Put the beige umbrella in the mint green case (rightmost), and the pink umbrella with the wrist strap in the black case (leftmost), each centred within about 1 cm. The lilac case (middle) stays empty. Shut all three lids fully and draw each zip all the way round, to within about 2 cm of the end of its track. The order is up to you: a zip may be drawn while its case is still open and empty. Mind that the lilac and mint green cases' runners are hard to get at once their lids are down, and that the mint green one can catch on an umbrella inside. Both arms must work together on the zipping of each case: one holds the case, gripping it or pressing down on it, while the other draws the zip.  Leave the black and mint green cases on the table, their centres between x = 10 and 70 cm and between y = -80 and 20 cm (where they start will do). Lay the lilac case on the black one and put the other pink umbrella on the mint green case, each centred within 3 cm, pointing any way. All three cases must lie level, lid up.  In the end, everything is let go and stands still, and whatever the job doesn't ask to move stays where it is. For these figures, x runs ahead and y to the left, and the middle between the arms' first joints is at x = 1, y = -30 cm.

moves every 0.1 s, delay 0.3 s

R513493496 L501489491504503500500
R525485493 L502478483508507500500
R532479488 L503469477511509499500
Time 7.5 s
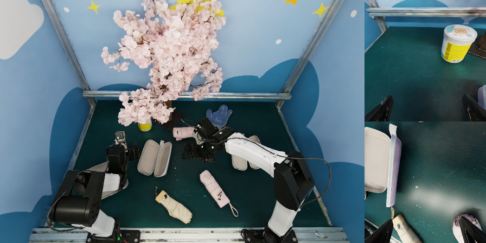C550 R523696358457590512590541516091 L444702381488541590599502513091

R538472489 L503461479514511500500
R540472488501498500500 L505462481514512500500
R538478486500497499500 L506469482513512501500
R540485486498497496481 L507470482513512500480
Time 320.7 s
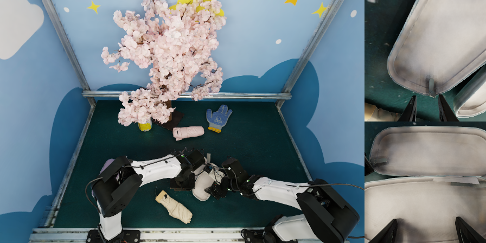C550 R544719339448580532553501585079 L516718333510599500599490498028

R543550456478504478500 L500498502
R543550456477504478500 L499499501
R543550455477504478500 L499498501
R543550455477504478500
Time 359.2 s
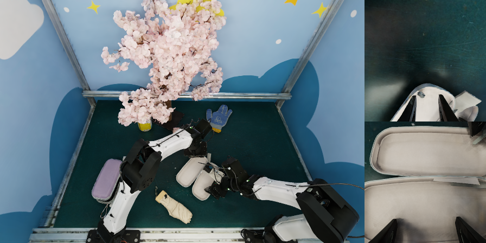C550 R544719339448579532554501584079 L533714372523596516597478491028

R543550454477503478500 L502501504502502498500
R543550454477503478500 L502500505
R543550454477503478500 L501498505
R543550454477503478500 L501498505
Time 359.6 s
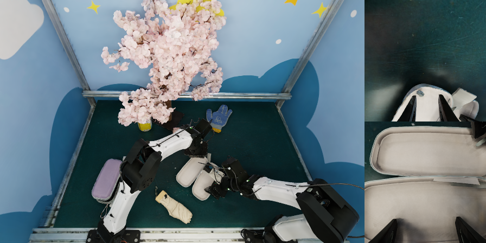C550 R544719339448579532554501584079 L535715372525596515596477482028

R543550454477503478500 L501498505
R543550454477503478500 L501498505
R543550454477503478500 L500499503
R543550454477503478500
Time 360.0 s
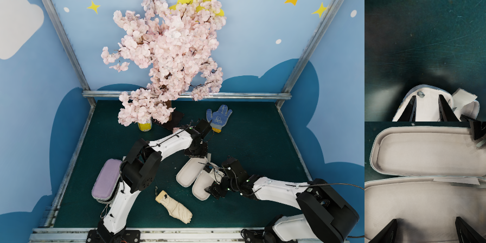C550 R544719339448579532554501584079 L535715372526595515595477481028

R543550454477503478500
R543550454477503478500 L498500498
R543550454477503478500 L498500498
R543550454477503478500 L499500498
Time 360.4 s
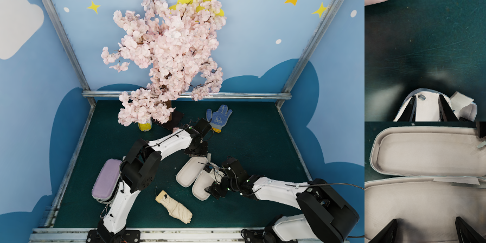C550 R544719339448579532554501584079 L535714374528595517595476481028

R543550454477503478500 L499500498
R543550454477503478500 L499500498
R543550454477503478500 L499500498
R543550454477503478500 L499500498
R543550454477503478500
R543550454477503478500
R543550454477503478500
R543550454477503478500
R543550454477503478500
R543550454477503478500 L504499500502508498500
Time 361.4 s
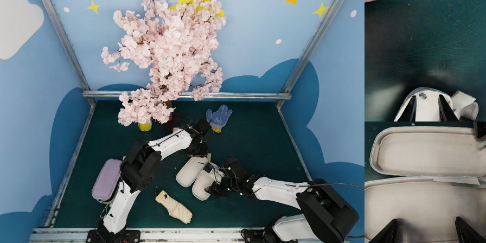C550 R544719339448579532554501584079 L535715373527595516595476481028

R543550454477503478500 L508499500504516497500
R543550454477503478500 L510499498505523497500
R543550454477503478500 L511500496506527496500
R543550454477503478500 L512500495506529496495
R543550454477503478500 L512501494506531495495
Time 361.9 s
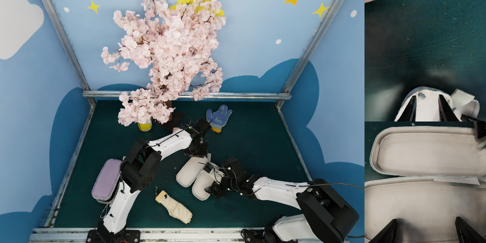C550 R544719339449579532554501584079 L535715373528595515594476474028

R543550454477503478500 L513500494506531494494
R543550454477503478500 L513501494506531493500
R543550454477503478500 L513501493506530493500
R543550454477503478500 L513502492506530493500
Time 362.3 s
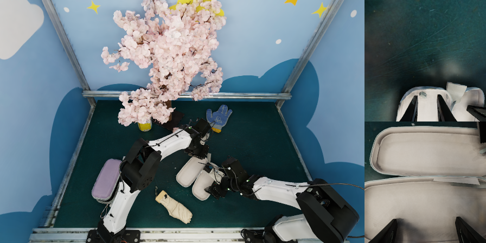C550 R544719339449579532554501584079 L537714371532594511584477451024

R543550454477503478500 L513502492506530493495
R543550454477503478500 L513504491506529493495
R543550454477503478500 L511504493504522494500
R543550454477503478500 L509505495502515495500
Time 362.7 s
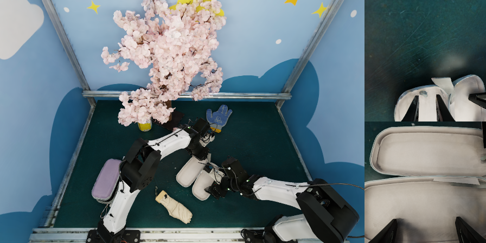C550 R544719339449579532554501584079 L539714369538592507567478429020

R543550454477503478500 L507505497501509496500
R543550454477503478500 L506505498500505497500
R543550454477503478500 L505505498500504497500
R543550454477503478500 L505506498499503497500
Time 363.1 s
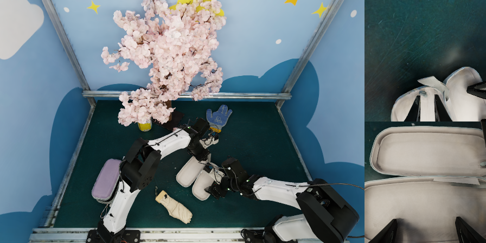C550 R544719339448579532554501584079 L541714368542591503552479417017

R543550454477503478500 L504505499499502498500
R543550454477503478500 L502506499
R543550454477503478500 L500505499
R543550454477503478500 L500505499
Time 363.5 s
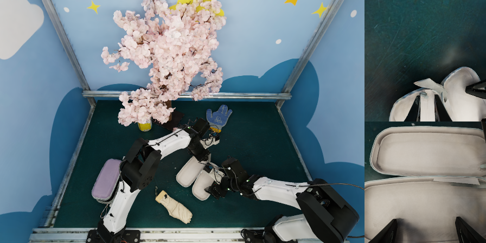C550 R544719339448579532554501584079 L542714368544590502549478415017

R543550454477503478500 L500505499
R543550454477503478500 L499505499
R543550454477503478500 L499502499499498501500
R543550454477503478500 L499500499499497501500
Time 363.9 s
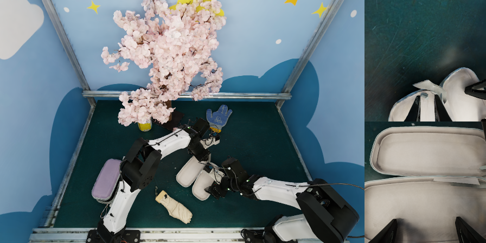C550 R544719339448579532554501584079 L542714368545589501548477415017

R543550454477503478500 L498499502499497501500
R543550454477503478500 L496499504499497501500
R543550454477503478500 L495499505499497501500
R543550454477503478500 L495500505499497501500
R543550454477503478500 L496502504499497502500
R543550454477503478500 L496504504500497502500
R543550454477503478500 L497500504501497501500
R543550454477503478500 L497500504501497501500
R543550454477503478500 L497500504501497501500
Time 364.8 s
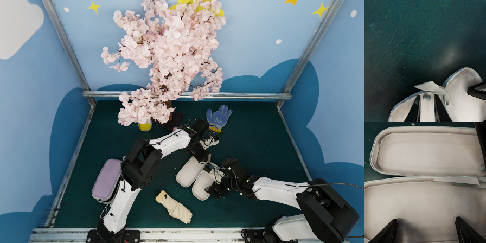C550 R544719339448579532554501584079 L542715368545589500548476416017

R543550454477503478500 L497499504501497501500
R543550454477503478500 L497499504501497501500
R543550453477503478500 L497499504501497501500
R543550454477503478500 L497499504501497501500
R543550454477503478500 L497499504501497501500
R543550454477503478500 L497499504501497501500
R543550454477503478500 L497498502501497502500
R543550454477503478500 L496497500500497502500
R543550454477503478500 L496497500500497502500
R543550454477503478500 L496497500500497502500
R543550454477503478500 L496497500500497502500
R543550454477503478500 L496497500500497502500
R543550454477503478500 L496497500500497502500
R543550454477503478500 L496497500500497502500
R543550454477503478500 L496497500500497502500
R543550454477503478500 L496497500501497502500
R543550454477503478500 L498499498502502502500
R543550454477503478500 L500500495503506501500
R543550454477503478500 L500500494504510501500
R543550454477503478500 L500500493504513500500
R543550454477503478500 L500500492504514500500
R543550454477503478500 L500500490504515500500
R543550454477503478500 L500500489503515500500
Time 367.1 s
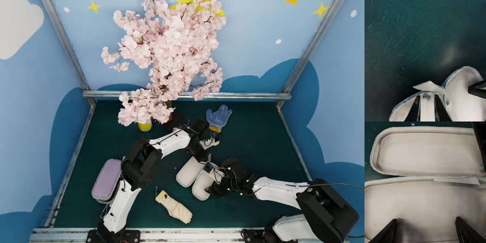C550 R544719339448579532554501584079 L542715368545589500544477413017

R543550454477503478500 L500500487503515500500
R543550454477503478500 L499500486501513501500
R543550454477503478500 L499500485500512502500
R543550454477503478500 L498499484499509503500
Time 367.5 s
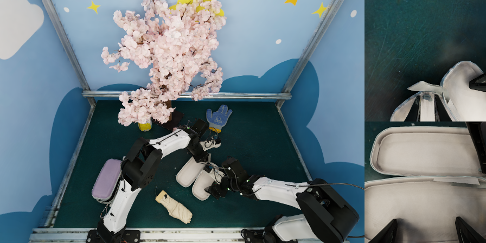C550 R544719339448579532554501584079 L542716367546589498532482407017

R543550454477503478500 L498499483498508503500
R543550454477503478500 L498498484498506503500
R543550454477503478500 L499496486498504503500
R543550454477503478500 L499496486497503503500
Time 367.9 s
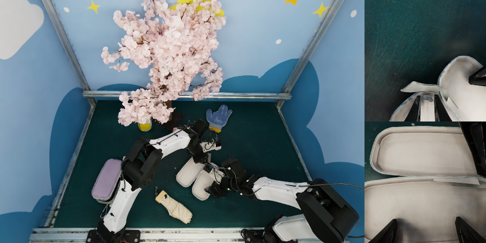C550 R544719339448579532554501584079 L542716366545589497523485404017

R543550454477503478500 L499496486497502503500
R543550454477503478500 L499496486497502502500
R543550454477503478500 L499496486497502502500
R543550454477503478500 L500496487497502502500
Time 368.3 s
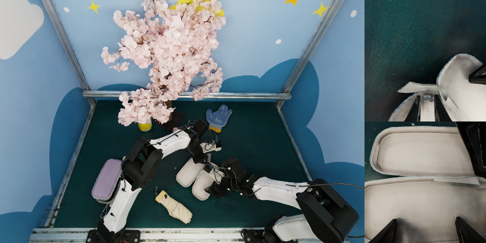C550 R544719339448579532554501584079 L542717366545589496521485403017

R543550454477503478500 L500496488497502502500
R543550454477503478500 L500496494497502502500
R543550454477503478500 L500496501498502502500
R543550454477503478500 L500496505
R543550454477503478500 L501495506496495497500
R543550454477503478500 L501492506492488493500
R543550454477503478500 L502489502493489493526
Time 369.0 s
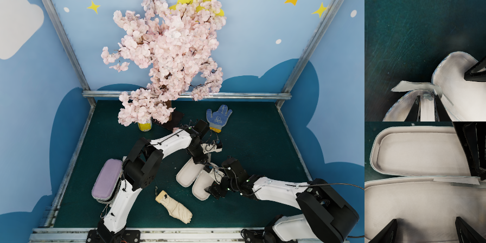C550 R544719339448579532554501584079 L541716364542590493519484403017

R543550454477503478500 L503487497494491493526
R543550454477503478500 L505486494496495494515
R543550453477503478500 L509489492497498495500
R543550453477503478500 L509491493498499495500
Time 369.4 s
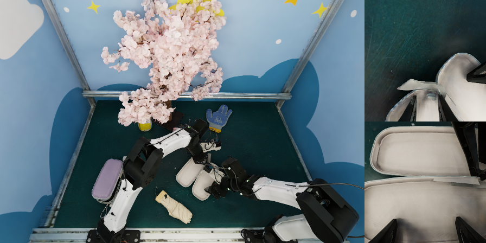C550 R544719339448579532554501584079 L540716365544590493526480405034

R543550453477503478500 L509493493498499495500
R543550454477503478500 L509495493498500495500
R543550454477503478500 L509497493498500495500
R543550454477503478500 L509497493498500495500
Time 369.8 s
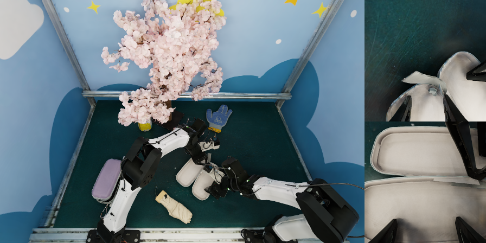C550 R544719339448579532554501584079 L540716365544589493528479406041

R543550453477503478500 L509497493498500496500
R543550453477503478500 L509497492497500496500
R543550453477503478500 L508497492497500496500
R544550454477503478500 L509497492497500496500
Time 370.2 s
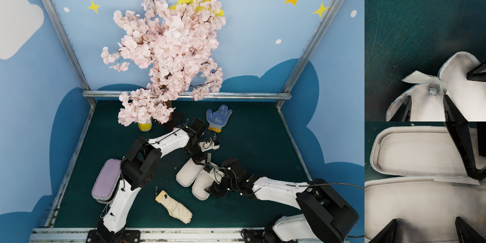C550 R544719339448579532554501584079 L540716365545589494529479406041

R544550454477503478500 L509497492497500496500
R543550453477503478500 L509497492497500496500
R543550453477503478500 L508497492497500496500
R543550453477503478500 L503496497497500496500
R544550454477503478500 L498495502497500496500
R544550454477503478500 L495488504497500496500
R543550453477503478500 L494480507498500495500
R543550453477503478500 L488473509498500496500
R543550453477503478500 L484466512501499496500
R543550454477503478500 L478465508500492497500
R544550454477503478500 L474464501500484497500
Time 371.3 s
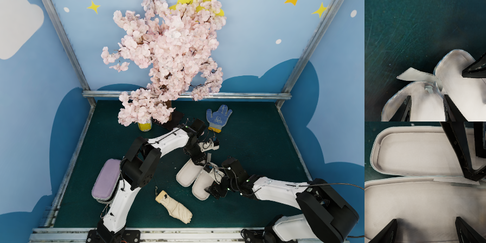C550 R544719339448579532554501584079 L539715363545589489527475407041

R543550453477503478500 L472463492498479497496
R543550453477503478500 L475464490498476497500
R543550453477503478500 L478467494498474497494
R544550454477503478500 L479471495498473497500
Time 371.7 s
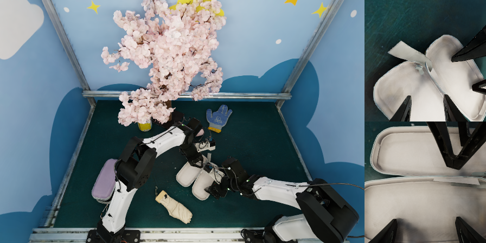C550 R544719339448579532554501584079 L532711358543589484531469410041

R544550454477503478500 L486477503500478497500
R543550453477503478500 L487478505501479497500
R543550453477503478500 L488479507501480497500
R543550453477503478500 L486480503501481498500
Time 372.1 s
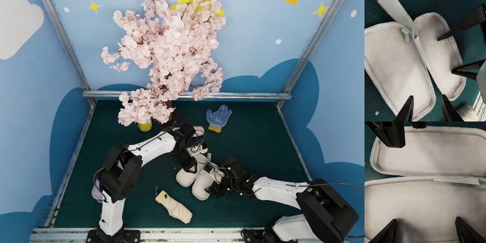C550 R544719339448579532554501584079 L525706348543589485548463420035

R543550454477503478500 L490481509503485497500
R544550454477503478500 L492482511504486497495
R543550454477503478500 L492484511504487498495
R543550453477503478500 L491485510504487498500
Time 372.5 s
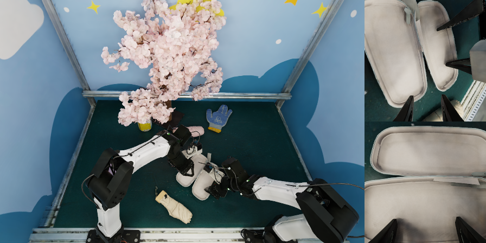C550 R544719339448579532554501584079 L521703344544589486559459430035

R543550453477503478500 L492484511505488498500
R543550453477503478500 L492484511505488498500
R544550454477503478500 L492485512505489498500
R544550454477503478500 L492486511505489499500
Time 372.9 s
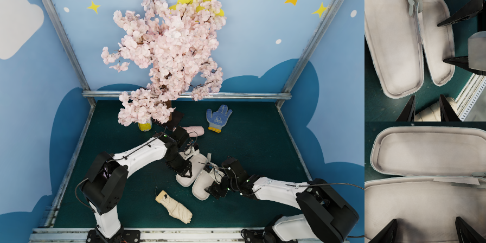C550 R544719339448579532554501584079 L519701341545588486564458436031

R543550453477503478500 L493487512505490499500
R543550453477503478500 L494488514506491499500
R543550453477503478500 L495489516506493499500
R543550454477503478500 L495490516507494499500
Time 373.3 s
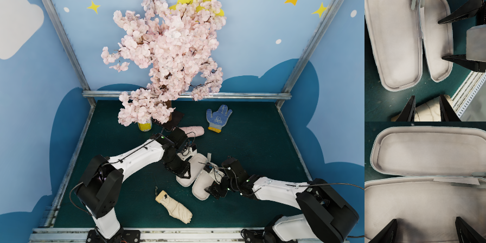C550 R544719339448579532554501584079 L518700339545588487568457440031

R543550454477503478500 L496490516507494498500
R543550453477503478500 L496490516507494498500
R543550453477503478500 L497490515507495498500
R543550453477503478500 L498493514505496498500
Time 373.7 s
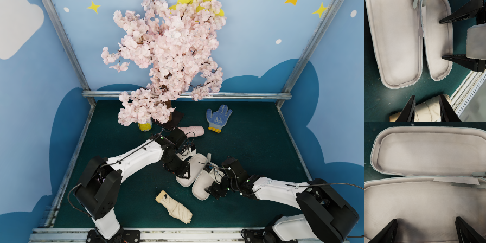C550 R544719339448579532554501584079 L517700339545588488569457442031

R544550454477503478500 L499497510503498499500
R544550454477503478500 L500500505
R543550454477503478500 L501500502
R543550453477503478500
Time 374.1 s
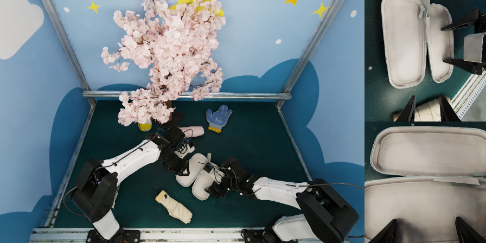C550 R544719339448579532554501584079 L516698342547588494571459443031

R543550453477503478500
R543550453477503478500
R522525477488502489500
R501499500500500500500
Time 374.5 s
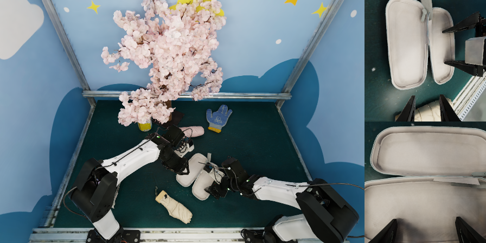C550 R544719339448579533554501584079 L516697343547588495571459443031

R502493499
R504492496498500498500
R508478493498500498500
R511465492
R509452495
R504442501502500503500
R498454504503499503500
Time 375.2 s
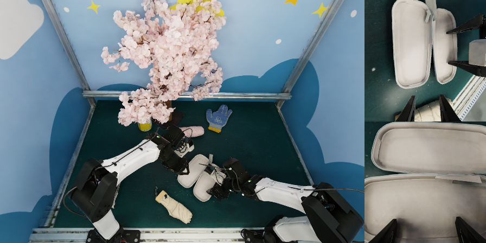C550 R548718336452582530554501584079 L516697343547588495571459443031

R495470505502499503500
R493482504502499503500
R491483508503499505500
R488480512506499506500
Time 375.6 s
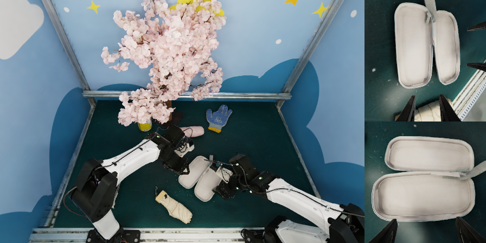C550 R551707334454584529555501583079 L516697343547588496571459443031

R487479514507499507500
R487480513507499507500
R489483511505499506500
R492488507504499504500
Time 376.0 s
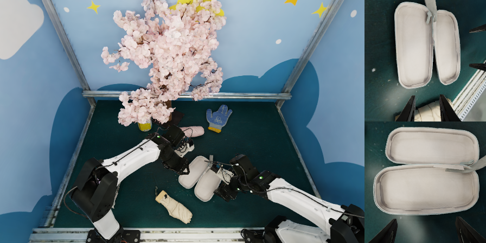C550 R552708332456586527555503583079 L516697343547588495571459443031

R495493504502500503500
R498498501
hold
hold
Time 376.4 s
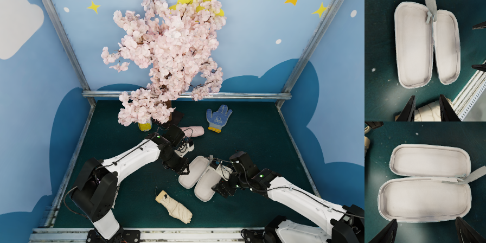C550 R550704335452582530555502584079 L516697343547588495571459443031

R501502499
R501502499
R501502499
R501502499
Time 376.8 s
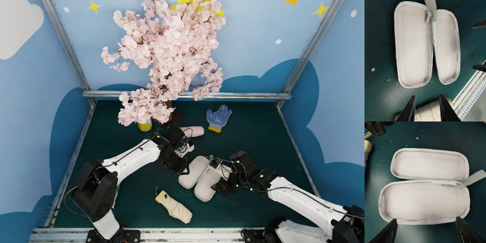C550 R549703336450581531554502584079 L516697343547588495571459443031

R501502499
R501502499
R501502499
R501502499
R501502499
R501502499
R501502499
R501502499
R501502499 L486495498501497504500
R501502499 L472491496502494507500
R501502499 L461487495503492509500
R501502499 L453483493504490511500
R501501499 L449485490504490513500
L451491489502490514500
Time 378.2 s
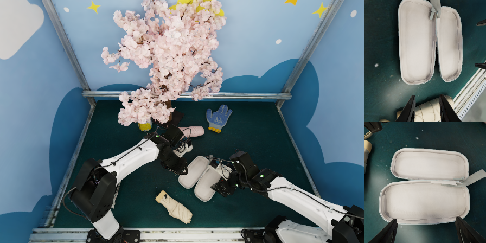C550 R549703336450581531555502584079 L513697343545589496573460445031

R490496491498501495500 L450494488502490515500
R479492482495502492500 L448495488501490515500
R472487478494502489500 L449496488501490515500
R471484482495506489500 L448495488500491514500
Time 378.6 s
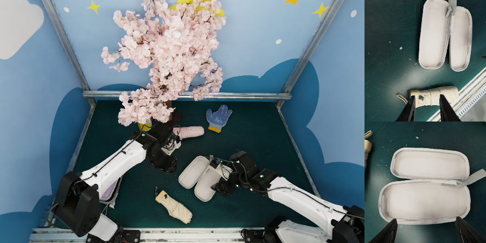C550 R549703335451582530555502584079 L501690342538593504581469450031

R475486483494509487500 L447496487498492514500
R478490482494509486500 L447496486496493513500
R478493482494509486500 L447496485495494513500
R478495482494508486500 L448494485495495512500
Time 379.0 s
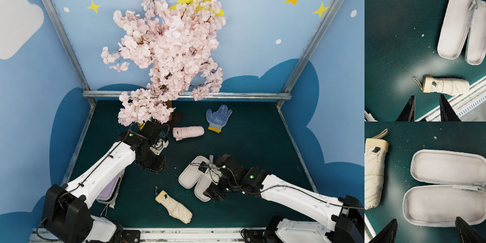C550 R539700327457587524552503585079 L488687341527596508588478459031

R476496481494507486500 L448491486496495512500
R486497488497506489500 L463491489498497509500
R484499487497505489500 L463491488498498509500
R482501485496504488500 L461492488497497509500
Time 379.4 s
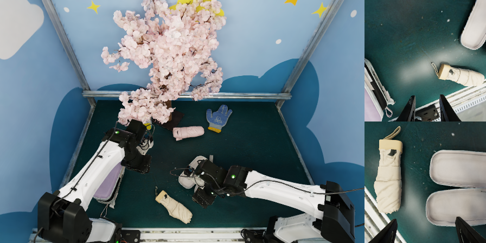C550 R528698320469593517556503583079 L473686339518598505593485468031

R473501483495502488500 L456491489497496510500
R481501487497501491500 L466492489498498509500
R488500489497502491500 L472493489498499508500
R491500489498501492500 L475494489498499508500
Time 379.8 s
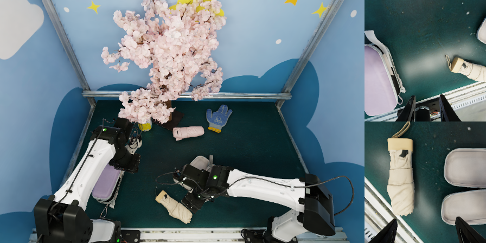C550 R520698315479597512558502582079 L461684338512599503596489474031

R487500489498501492500 L475494490498498507500
R489501490498500493500 L478494491498499507500
R492501492498500494500 L481495491498499506500
R494500493498500495500 L483495492498499506500
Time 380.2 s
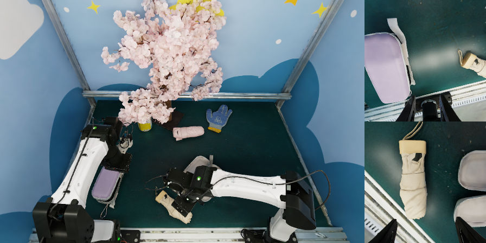C550 R514699311485599509559502581079 L453682337507600501597493477031

R494500493499500495500 L485496492498499505500
R494500492499499495500 L486497492498499505500
R493500492499499495500 L486498492498499505500
R495500493499499495500 L487498493498499505500
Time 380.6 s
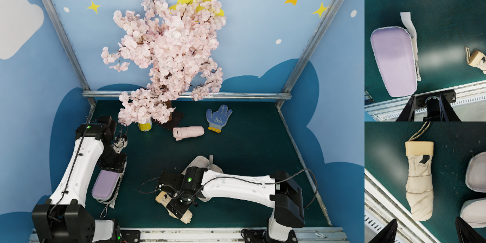C550 R511700310489599507559501580079 L449681336504600500598496479031

R497500494499499496500 L490498494499500505500
R500500496500499497500 L492498494499500504500
R501500496 L494499494499500504500
R500499497 L495499494499500503500
